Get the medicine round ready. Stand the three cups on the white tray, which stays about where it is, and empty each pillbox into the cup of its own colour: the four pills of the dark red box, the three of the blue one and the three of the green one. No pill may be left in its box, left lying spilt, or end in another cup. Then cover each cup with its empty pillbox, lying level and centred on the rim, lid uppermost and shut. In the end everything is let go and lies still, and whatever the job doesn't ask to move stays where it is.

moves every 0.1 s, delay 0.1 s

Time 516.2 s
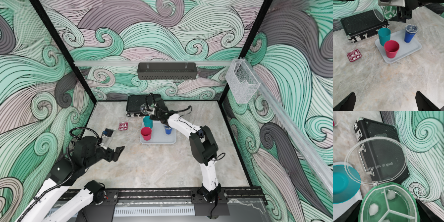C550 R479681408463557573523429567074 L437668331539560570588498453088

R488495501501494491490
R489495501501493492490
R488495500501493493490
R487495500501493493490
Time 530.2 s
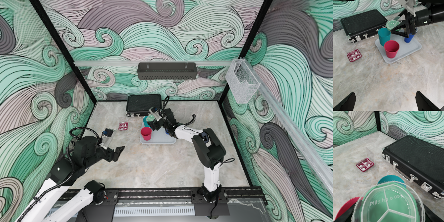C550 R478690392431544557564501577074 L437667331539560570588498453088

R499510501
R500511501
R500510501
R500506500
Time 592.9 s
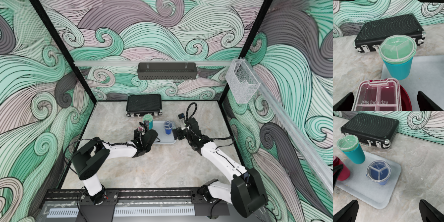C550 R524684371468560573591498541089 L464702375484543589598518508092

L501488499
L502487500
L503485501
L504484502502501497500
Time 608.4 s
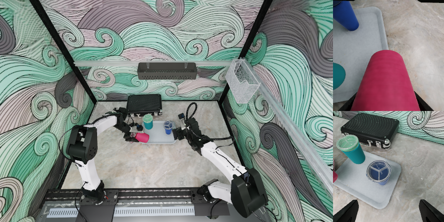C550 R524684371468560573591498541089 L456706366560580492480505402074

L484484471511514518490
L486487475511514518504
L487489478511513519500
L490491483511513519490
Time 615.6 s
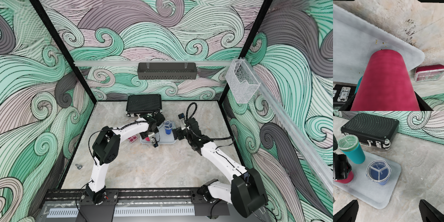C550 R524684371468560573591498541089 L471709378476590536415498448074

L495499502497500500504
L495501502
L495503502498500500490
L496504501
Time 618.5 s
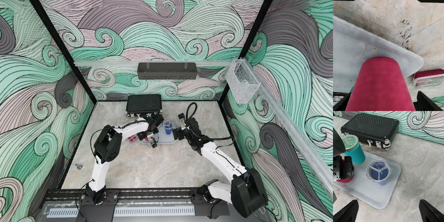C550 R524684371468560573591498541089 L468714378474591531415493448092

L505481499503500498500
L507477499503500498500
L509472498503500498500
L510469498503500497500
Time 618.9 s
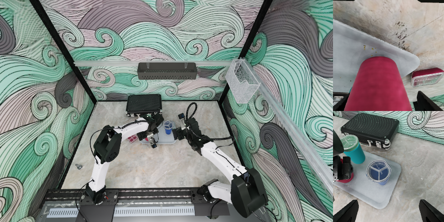C550 R524684371468560573591498541089 L469712377473591531415493449092

L509466495503499497500
L507465493503499498500
L507463492503499498500
L506463492502499498500
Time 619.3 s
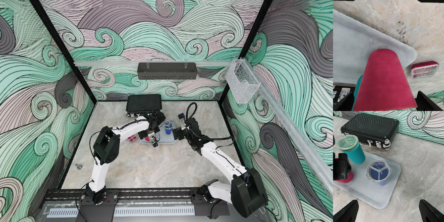C550 R524684371468560573591498541089 L472705376474591532414494449092

L504468493502498498500
L503473495502498498500
L501481496
L501486497
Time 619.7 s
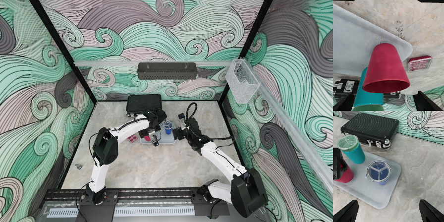C550 R524684371468560573591498541089 L472699374474591532414494449092

L502487499502498498500
L502487500503499498500
L503487501503499498500
L503488501503499497500
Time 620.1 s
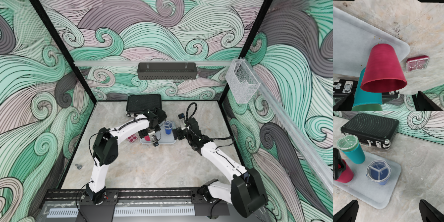C550 R524684371468560573591498541089 L472699373474591531414493449092

L503488501503499498500
L502491501502499498500
L501495501
hold
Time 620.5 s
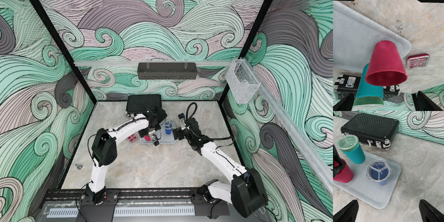C550 R524684371468560573591498541089 L473696374476591533415497448092

L499502500
L499502500
L499502501
L499502501
L500502500
L500502500
L500502500
L499502500
L500502500
L500501500500498499500
L500501500500495498500
L499499500501488496500
L499498499501483493500
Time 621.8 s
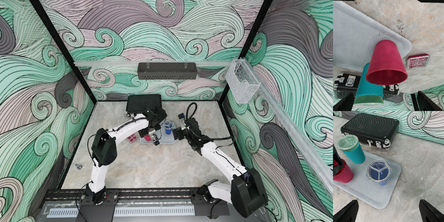C550 R524684371468560573591498541089 L473695373476591533417498445092

L499497500502478491500
L498498500501475490500
L496499500501473490500
L494500501500471490500
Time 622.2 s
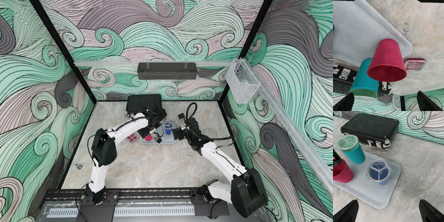C550 R524684371468560573591498541089 L472692373477592532430507429092

L492503500500471491500
L492504500500471491500
L491506500499471491500
L491506500499471491500
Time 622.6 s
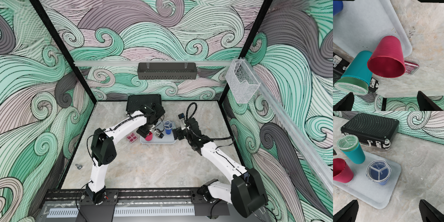C550 R524684371468560573591498541089 L469691373477593528452514413092

L491505502500470491500
L491505501500470491500
L491505501500470491500
L490505501500470491500
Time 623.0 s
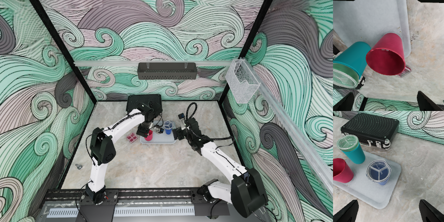C550 R524684371468560573591498541089 L465691373478595523479519404092

L489504502500470491500
L489503502501471491500
L489502502501471491500
L489502502501471491500
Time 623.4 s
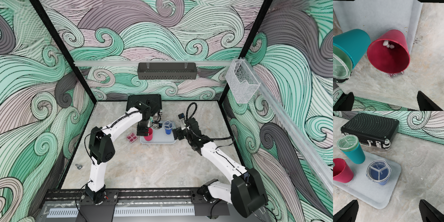C550 R524684371468560573591498541089 L461691373479596518508520402092

L488502501501470491500
L487501500501470491500
L486501499501470492500
L485501498501470492500
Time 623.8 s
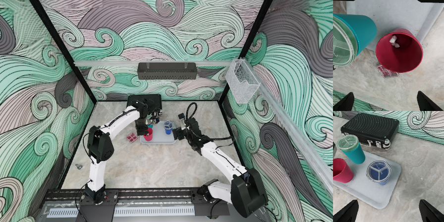C550 R524684371468560573591498541089 L457692373482597515536520409092

L485501498501470492500
L485501498501470492500
L486502499501470492500
L486503499501470493500
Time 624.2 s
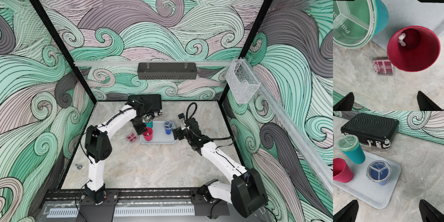C550 R524684371468560573591498541089 L452693373484598511562518423092

L486504499502470493500
L487504499502470493500
L487504500502470493500
L488503503503470493500
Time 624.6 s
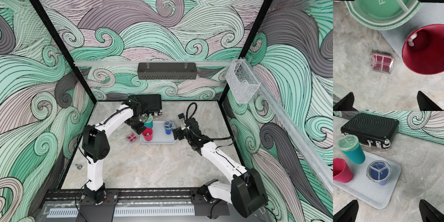C550 R524684371468560573591498541089 L448695371486599506581515444092

L489505503503470493500
L489506502502470493500
L489507502502470493500
L489507503502470494500
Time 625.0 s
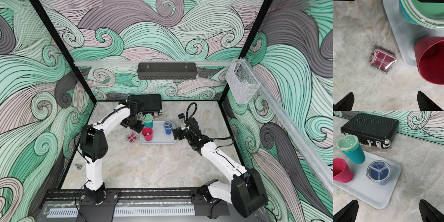C550 R524684371468560573591498541089 L445697371490599503595511469092

L490508503502470494500
L491508503503470494500
L492510502502470495500
L491510502502470495500
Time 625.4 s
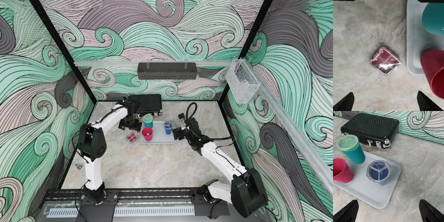C550 R524684371468560573591498541089 L442700370493600501600507497092

L492511503502470495500
L492513503502469495500
L493514503501469495500
L494514503501469495500
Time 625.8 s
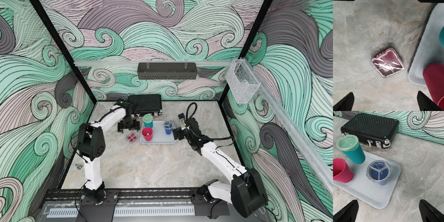C550 R524684371468560573591498541089 L440704370496600499597504526092

L496516503501470496500
L496517502500472496500
L497515501500478497500
L498514501500481498500
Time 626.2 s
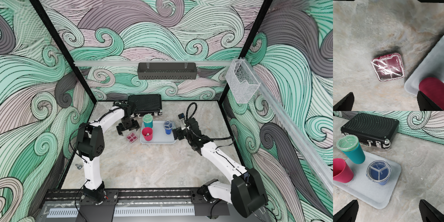C550 R524684371468560573591498541089 L440707370499600499587501550092

L498515501499483498500
L498515501499484498500
L497515500499485499500
L496516499498486499500
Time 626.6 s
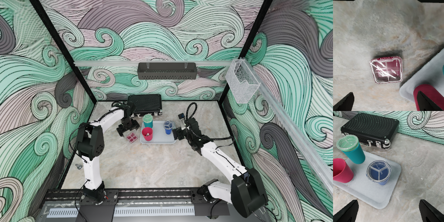C550 R524684371468560573591498541089 L440709371501600500578499562092

L497516499498487499500
L497514500498491499500
L497513499498494500500
L497512499498497500500
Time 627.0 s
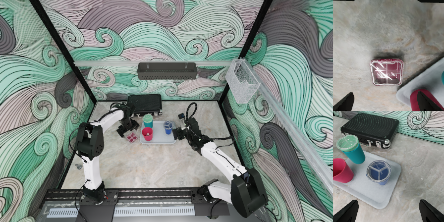C550 R524684371468560573591498541089 L441710371502600501573498569092

L496512498497498501500
L496512498497498501500
L496511498497498501500
L497511497497499501500
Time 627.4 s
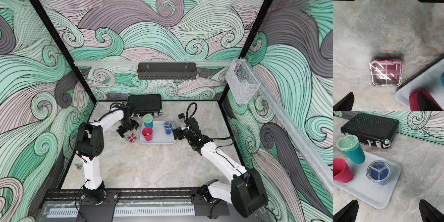C550 R524684371468560573591498541089 L440711371502600500572498570092

L498509498
L499504499
hold
hold
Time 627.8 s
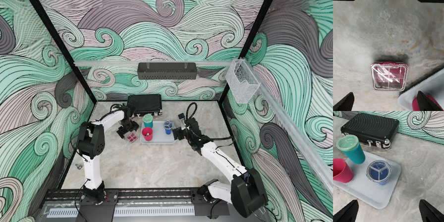C550 R524684371468560573591498541089 L440713370501600498571501570092

hold
L501501500
L502502500
L504507498
L505511496
L507515496
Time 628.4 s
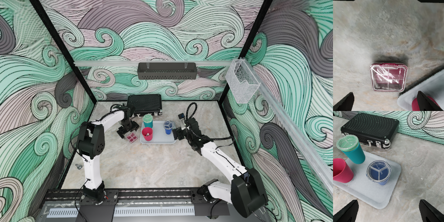C550 R524684371468560573591498541089 L440715370501600498571501570092

L507515498
L507515500
L506514499
L505511500
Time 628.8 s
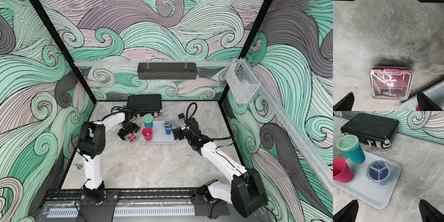C550 R524684371468560573591498541089 L440719369501600497570501571092

L505510500
L505510500
L504510499
L504509499
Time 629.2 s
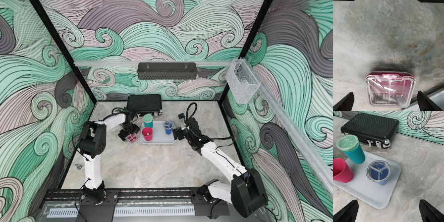C550 R524684371468560573591498541089 L440722370501600498570500571092

L504508499
L504505499
L504504498
L504502498
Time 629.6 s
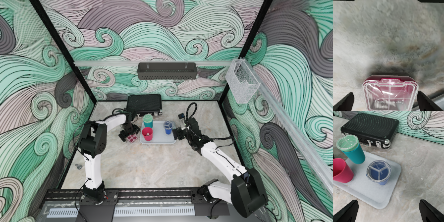C550 R524684371468560573591498541089 L440723370502600498570500571092

L504502498
L504502498
L504502498
L503502498
L502501498
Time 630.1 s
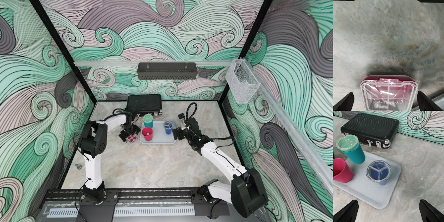C550 R524684371468560573591498541089 L441724369502600498571500571092

hold
hold
hold
hold
L500499500501500500468
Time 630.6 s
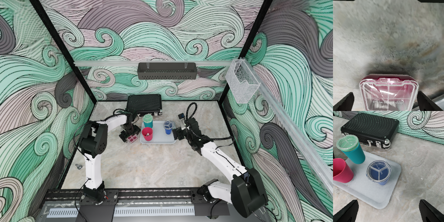C550 R524684371468560573591498541089 L441724369501600498571500571092

L500499500501500500468
L500499501501500500483
L499499501501500500494
L500499501501500500494
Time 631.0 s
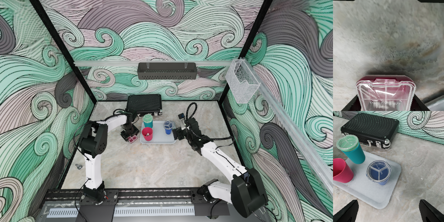C550 R524684371468560573591498541089 L441724369501600498571500571067

L500499501501500500494
L499495501501500500490
L499492501
L500482501
L500472501501501500490
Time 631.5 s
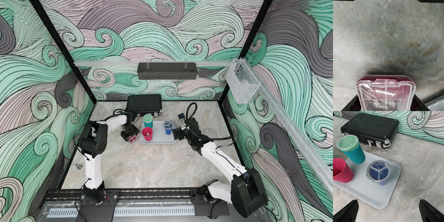C550 R524684371468560573591498541089 L441724369501600498571500571067

L501459501503506501490
L502448503506511502490
L504441504508517503490
L504440504509522505490
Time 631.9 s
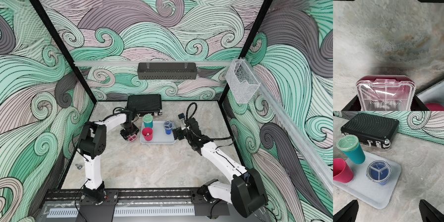C550 R524684371468560573591498541089 L442716369501600500575500566067

L506446503508525505490
L507453501507527505490
L510459501507529505490
L513461502507529504490
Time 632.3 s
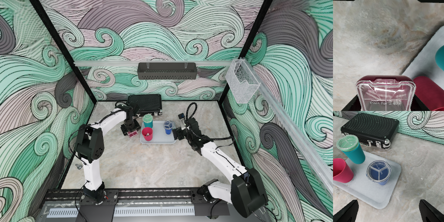C550 R524684371468560573591498541089 L446705369499600506589499546067

L518463504506530503490
L521464506506530502490
L525469506504530501490
L528477505502530501490
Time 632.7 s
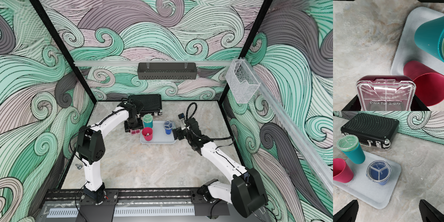C550 R524684371468560573591498541089 L453696370501599511598497520067

L531485504499530502490
L532492503497530502490
L522496501496522502490
L520496500496520501490
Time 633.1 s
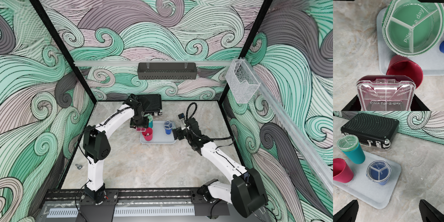C550 R524684371468560573591498541089 L462694372502599510600499493067

L518494499495519500490
L518494501496517500490
L513500500494514500490
L510505497492511501490
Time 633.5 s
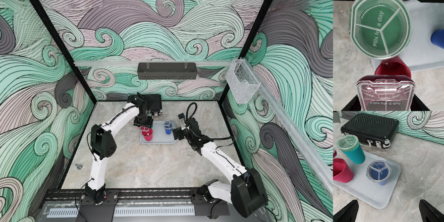C550 R524684371468560573591498541089 L467693373502600507598499480067

L507505496492508501490
L504505497494506501490
L501504496495504500490
L501504497496504500490
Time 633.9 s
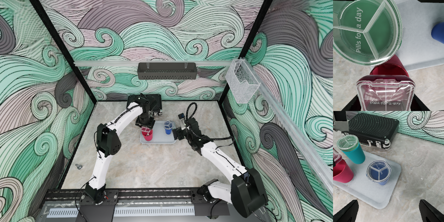C550 R524684371468560573591498541089 L468696373500600500597500475067

L502504499497503499490
L502505500497503499490
L502505500497502499490
L502503501498502499490
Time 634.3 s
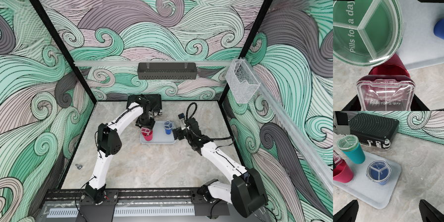C550 R524684371468560573591498541089 L468697372500600498597500475067

L502502501
hold
hold
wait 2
L501499501
